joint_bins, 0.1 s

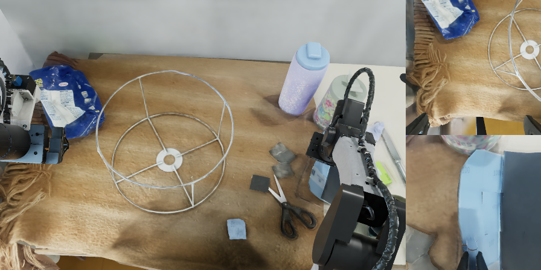R joints -14 111 80 -37 2 4, 433 -345 72, 36 -13 -92, -32 -95 0, 8. L joints 14 77 97 -84 6 10, 273 280 306, 45 1 -89, 3 -100 1, 93. Camera -5 -43 880, 50 3 -87, 9 -100 2

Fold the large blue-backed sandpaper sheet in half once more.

128 128 128 128 128 128 0 128 128 128 128 128 128 255
